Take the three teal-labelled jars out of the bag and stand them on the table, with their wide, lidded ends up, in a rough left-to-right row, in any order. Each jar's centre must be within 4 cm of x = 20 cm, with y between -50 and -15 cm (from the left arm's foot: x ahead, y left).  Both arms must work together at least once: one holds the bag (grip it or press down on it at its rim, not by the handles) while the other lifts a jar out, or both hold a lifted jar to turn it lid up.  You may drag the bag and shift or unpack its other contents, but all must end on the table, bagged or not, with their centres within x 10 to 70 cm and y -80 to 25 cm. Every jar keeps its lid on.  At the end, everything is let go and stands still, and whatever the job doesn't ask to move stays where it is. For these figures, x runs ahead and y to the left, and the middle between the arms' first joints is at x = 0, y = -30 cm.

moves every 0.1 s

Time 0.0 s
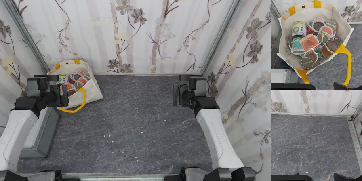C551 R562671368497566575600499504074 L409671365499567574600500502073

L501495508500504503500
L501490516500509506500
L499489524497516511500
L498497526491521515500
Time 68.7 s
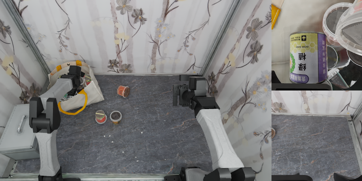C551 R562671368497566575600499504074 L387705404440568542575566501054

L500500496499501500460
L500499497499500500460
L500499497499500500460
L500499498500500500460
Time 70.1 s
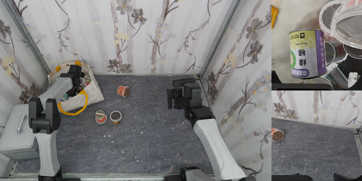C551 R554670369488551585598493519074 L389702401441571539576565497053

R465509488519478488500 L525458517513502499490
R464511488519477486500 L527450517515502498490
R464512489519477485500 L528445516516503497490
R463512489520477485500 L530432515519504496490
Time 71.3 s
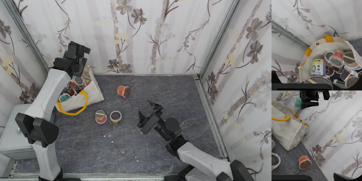C551 R512673360431493572556432547074 L416651401460554574585552509053

R454519483524478479500 L556442478515515484490
R453517483525479479500 L563469476506517482490
R452517481526479479500 L568492477499518480490
R451517481527480480500 L567515478491517476490
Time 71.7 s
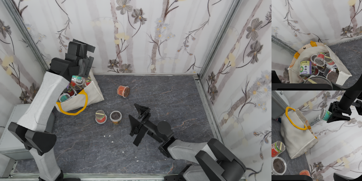C551 R497677356416490554534413536074 L433645392480558579592538495053

R450514482528480482500 L566527478486515473490
R454507489522485487500 L561530475483512470490
R459497496518489492500 L560531473480510468490
R473490499513494497500 L558534472476508468490
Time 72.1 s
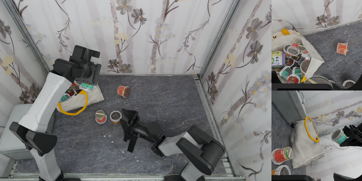C551 R484681353408493539517404523074 L447654383505575566598511481053

R485491500508496499500 L557534472474506468490
R492494499505498499500 L555537476473504469490
R493495500503498500500 L553543478470503470490
R494495500503498500500 L550547478467502472490
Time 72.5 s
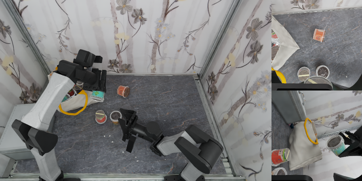C551 R483680353408492538516403519074 L461664374530584545595477479053

R494495500502498500500 L546546480466501472490
R495497500 L541542481468499474490
R496499499 L537536483471498475490
R498502499 L532528487476497478490
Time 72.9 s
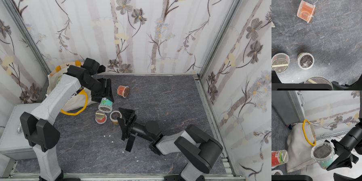C551 R481679353407491536516403517074 L470677366549585520587451492053

R499502500 L527523489479497481490
L520515494486498487490
L514509499491499492490
L510505503495499495490
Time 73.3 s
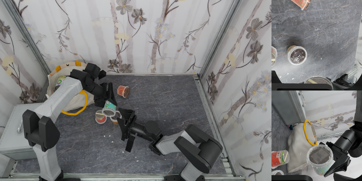C551 R481679353407492536515403518074 L474680363558581510581442500053

L508505505497500496490
L507506506497500497490
L506507506498500498490
L505506506
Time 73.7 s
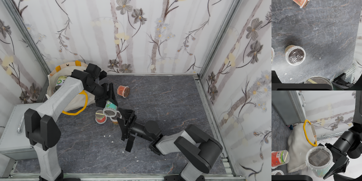C551 R481679353407492536515403518074 L475682363560580508580440502053

L503502505
L502498503
L502496503
L502496503
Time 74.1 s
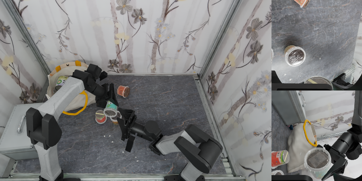C551 R481679353407492536515403518074 L476683364560580508580440503053

L501497503
L501498501
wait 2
R498499500503500500500
R495497501506499500500
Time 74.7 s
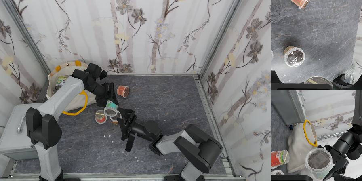C551 R481679353407492536515403517074 L476682364560579508580439502053

R491496502509499500500
R489494501510499499500
R487495501507499499500
R485495501505499500500
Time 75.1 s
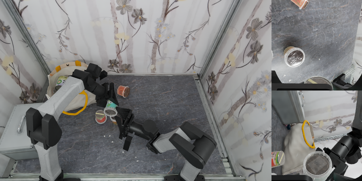C551 R477678354407489534515402510074 L476682364560579508580439502053

R484496503503499500500
R483498504
R484498505
R484499505
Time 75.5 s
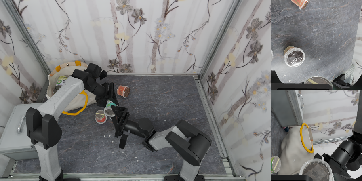C551 R471676355406488531515402509074 L476682364560579508580439502053

R485499506
R485500507
R491501505
R497502503
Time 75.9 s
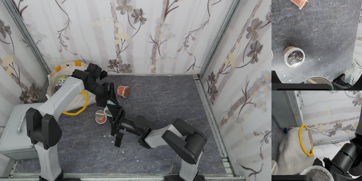C551 R467676357406488531515402508074 L476682364560579509580439502053

R500502502
R500502501
R500502501501502499460
R500502501501502500460
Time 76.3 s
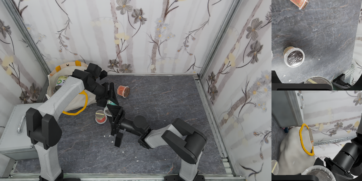C551 R467676357406489531515401509066 L476682364560579509579439502053

R500500501501502500460
R500500501501501500460
R500500501501501500460
R500500500
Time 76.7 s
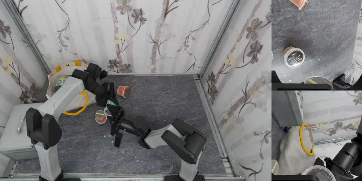C551 R467676357406489532515401508066 L476682364560579509579439501053

R500500500
hold
hold
L499500500499499500522
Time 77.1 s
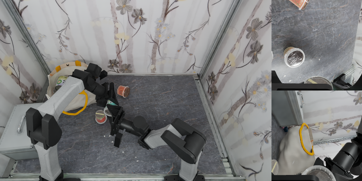C551 R467676357406489533515401508066 L476682364560579509580439501053

L499500500499499500522
L500500500499499500521
hold
hold
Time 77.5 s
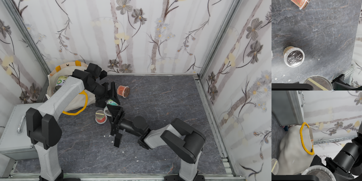C551 R467677357406489533514401507066 L476682364560579509579439503075

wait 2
R501498499 L492491499
R502499499 L485482498
R500503495492499501490 L475469500502500500500
R497507492486498501490 L468460502505500499500
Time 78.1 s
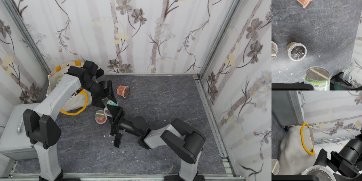C551 R466678357406491533513401510066 L471676363559581507580441506074

R495511487478497502490 L461454505511498499500
R495507485474498505490 L457452507515495499500
R495504484471499507490 L449452505521492503500
R495505484468500507490 L442450504527490508500
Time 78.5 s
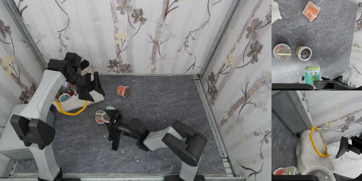C551 R463685352405501531512408537066 L456663366557579522580441506074

R494508483465500507490 L435462500527492518500
R492506482463501508490 L431479500525495527500
R490504482463502509490 L427498508520496533500
R489501482462503510490 L424509515517496537500
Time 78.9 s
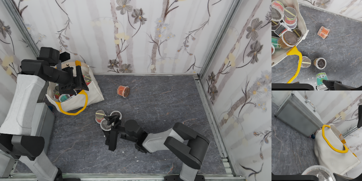C551 R461694345405513530512429569066 L437654368536580548591460498074

R488502481462503509490 L423513522513495536500
R488503480462504509490 L424512524510494535500
R486503478462504508490 L436509520507494528500
R486505477461504507490 L448511515503495523500
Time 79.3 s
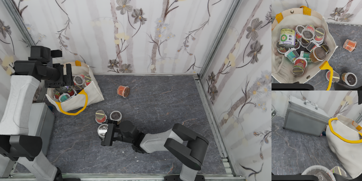C551 R458700338406521527517460590066 L417655377509579560599488501074

R486510477461505506490 L467512507499498515500
R486516477461505505490 L481512502497499510500
R489524482470504503490 L489512501497500506500
R493532487478503501490 L493512500497500504500
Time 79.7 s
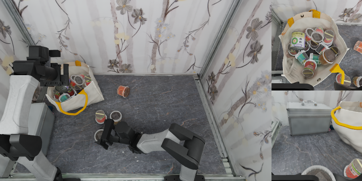C551 R454705332406526523522492597066 L411655378501579561600497503074

R497530492486502501490 L494511500497500503500
R499525495491501500490 L495511499497500502500
R502522495494501499490 L496508500
R504522495496500498490 L497506500
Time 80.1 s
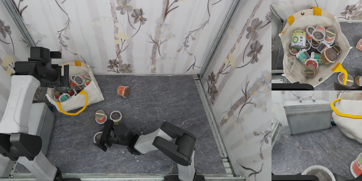C551 R452710332406525523524499597066 L411658378499580560600499503074

R505518495496500498490 L498503500
R506516495496500497490
R507514494496500497490
R506513495497500498490
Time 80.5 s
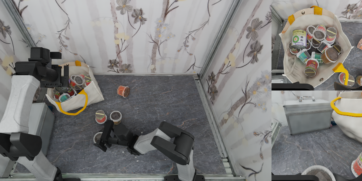C551 R452711332406525523524499597066 L410658378499581559600499503074

R507513495497500497490
R507513494497500497490
R506512495497500497490
R504509496498500498490
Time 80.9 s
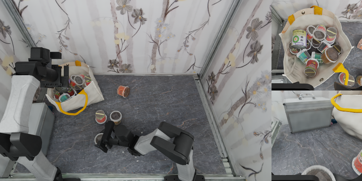C551 R453713331406526523524501597066 L410658378499581559600499503074

R502505498
R501502499
hold
hold
R500503500 L496508507496501500500
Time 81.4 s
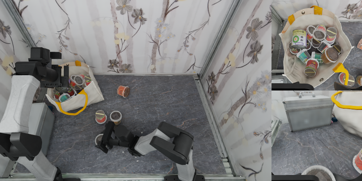C551 R454714331406527523524501597066 L410659378499581559600499503074

R500506500 L492516515492502500500
R500505500 L487534527486504501500
R500502500 L485546534484505502500
R500501500500500500514 L491555528481508500500
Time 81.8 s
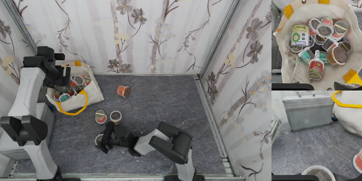C551 R454715331406527523524501597066 L405672386498590544600502502074

R501499500500500500509 L498560518479509498500
R500499500500500500509 L498555506480508495500
R500499500 L496550499481505492500
R507490498 L497539497486503493500
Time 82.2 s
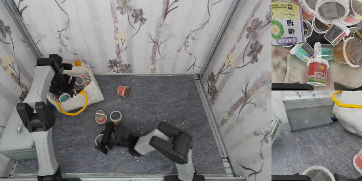C551 R454715331407528523524501597075 L402694386503598517600498497074

R514481497 L500532501491502494500
R522466498500501501500 L505516502496502496500
R524448503502502504500 L505508502498502496500
R535441511502506505500 L504503502499501497500
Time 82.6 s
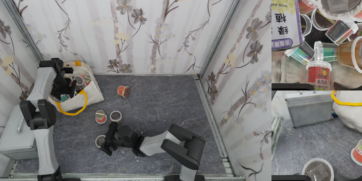C551 R462710328408533523525503597075 L402700386505599512600495497074

R547444519501510504500 L504500502
R557453523500515503500 L504500502
R561459524499517502500 L504499502
R563464526498520500500 L503499502
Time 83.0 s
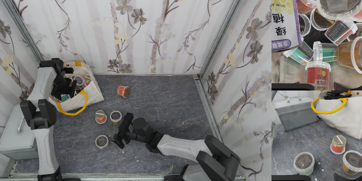C551 R481698334414536535540506592075 L402700386507599511600494497074

R564466530499522498500 L502499502
R564465530499523498500
R564463532500525497500
R563456533502525498500
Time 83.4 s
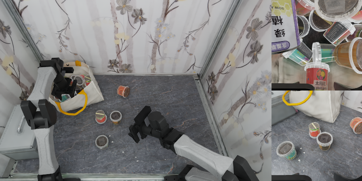C551 R504695341429549550562508578075 L403700387508599512600493496074

R562448534505526499500
R563447533505525498500
R563449530504524495500
R552455525505520495500
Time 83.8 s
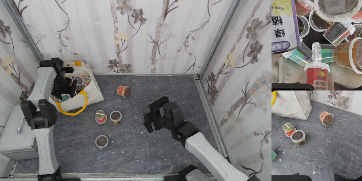C551 R524686348449557564581507558075 L403700387508599512600493496074

R541460521506515496500
R525469515507509498500
R514474511507505499500
R507479507507502499500
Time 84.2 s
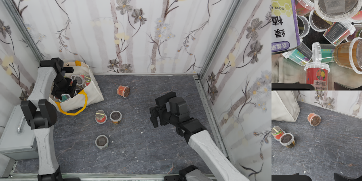C551 R531682351457558569586505550075 L403700387508599512600493496074

R506480506507501500500
R506480506507501500500
R505480506507501500500
R503481505506501500500
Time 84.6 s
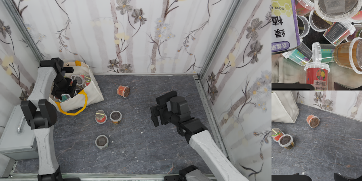C551 R532680352457556571586503550075 L403700387508599512600493496074

R503487503504501500500
R502494502
hold
hold
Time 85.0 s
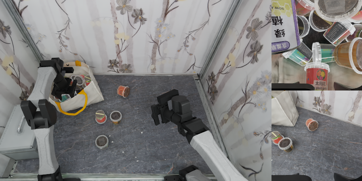C551 R532677353458554573587501550075 L403700387508599512600493496074

hold
hold
L500506497
L501512495
L502517492
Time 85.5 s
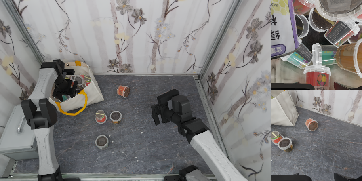C551 R532677353458554573587501549075 L403705386508599509600492496074

L502511491
L502502495504500501500
L502497497505500501500
L502496497505500501500
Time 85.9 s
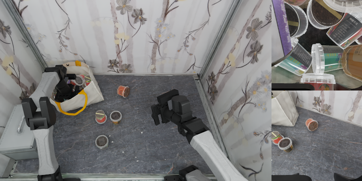C551 R532677353458554573587501549075 L403712385508599508600492496074

L502498497504500501500
L502495497503500501500
L502490497503500501500
L502487499504500501500
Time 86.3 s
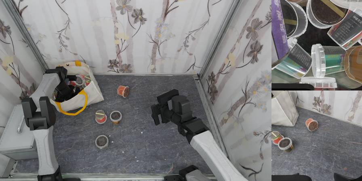C551 R532677353458554573587501549075 L403714385508599508600492496074

L502487499504500501500
L502487499504500501460
L502487499504500501460
L502488499503500501460
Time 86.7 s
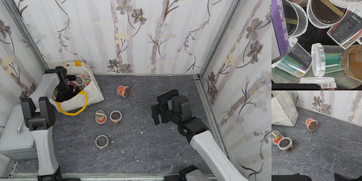C551 R532677353458554573587501549075 L403713384508599509600492496066

L501490499503500501460
L500495500502500501460
hold
hold
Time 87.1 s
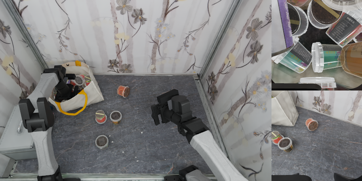C551 R532677353458554573587501549075 L403711384508599512600493496066

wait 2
L499492505
L498483511
L498472519505500501490
L498474525508501501490
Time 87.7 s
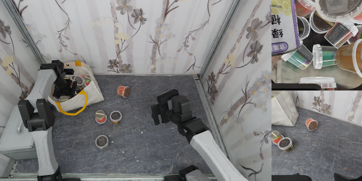C551 R532677353458554573587501549075 L402701388507598517600494496066

L501471521510502501490
L503466521513502502490
L508455520519504502490
L513439519524505503490
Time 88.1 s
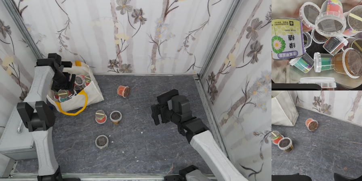C551 R532677353458554573587501549075 L403691394505595532600497494066

L519423514528506502490
L523417508529507501490
L530423503527508499490
L536434498523509497490
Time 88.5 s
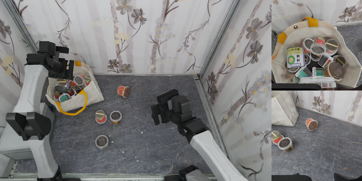C551 R532677353458554573587501549075 L410663398506578562599503488066

L547449496518511494490
L557458497516513491490
L568471500513515487490
L574480502510516485490
